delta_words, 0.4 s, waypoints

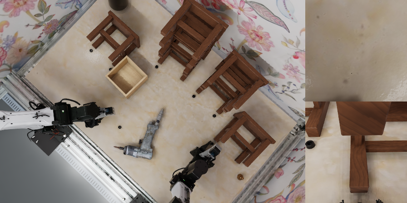R 266 1114 -59, 65 45 61, 69 -1 -72, 33. L -224 1124 83, 48 87 7, 15 0 -99, 14. Camera 1146, 0 99 13, 100 0 0

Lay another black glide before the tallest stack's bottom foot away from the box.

R left 161 up 35 away 15 tipnear 6 ccw 10 tipleft 6 open 1 L right 134 up 54 away 36 tipaway 6 cw 3 tipleft 1 close 5
